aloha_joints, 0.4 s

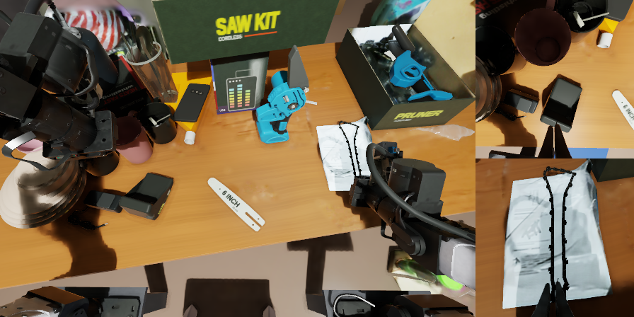R joints 2 70 15 10 6 5, 295 -304 41, 72 -7 -69, -9 -100 1, 4. L joints -15 80 76 -70 -8 -23, 286 250 199, 31 6 -95, 17 -99 -1, 0. Camera 62 -3 556, 49 1 -87, 1 -100 -1
[-0.262, 1.395, 1.329, -1.219, -0.137, -0.401, 0.00, 0.031, 1.224, 0.269, 0.178, 0.103, 0.084, 0.04]

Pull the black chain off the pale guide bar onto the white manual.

[-0.262, 1.395, 1.329, -1.219, -0.137, -0.401, 0.00, 0.041, 1.233, 0.255, 0.202, 0.105, 0.098, 0.19]
